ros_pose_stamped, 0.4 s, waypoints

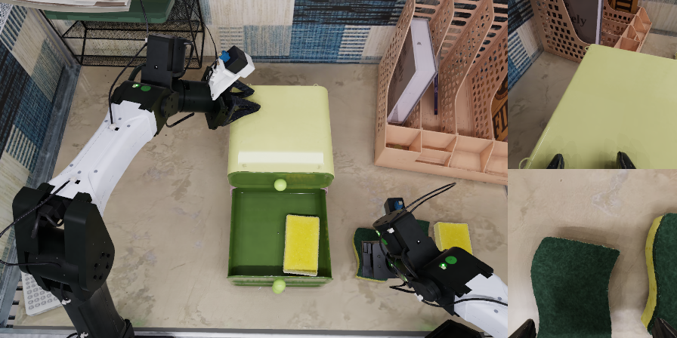R 201 -223 58, 38 0 -92, 4 -100 2, 84. L 454 61 239, 26 -86 -43, -96 -29 2, 35. Camera 10 40 858, 43 2 -90, 2 -100 -1
right_pose: {position: {x: 0.2007, y: -0.2228, z: 0.0584}, orientation: {x: 0.981, y: 0.023, z: 0.195, w: 0.005}}
right_gripper: {position: 0.0837}
left_pose: {position: {x: 0.4537, y: 0.0608, z: 0.2393}, orientation: {x: 0.684, y: -0.499, z: 0.424, w: 0.322}}
left_gripper: {position: 0.0354}

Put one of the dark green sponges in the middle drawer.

right_pose: {position: {x: 0.2105, y: -0.2036, z: 0.0726}, orientation: {x: 0.974, y: 0.005, z: 0.227, w: 0.000}}
right_gripper: {position: 0.0843}
left_pose: {position: {x: 0.4506, y: 0.0667, z: 0.2101}, orientation: {x: 0.717, y: -0.485, z: 0.385, w: 0.320}}
left_gripper: {position: 0.0355}
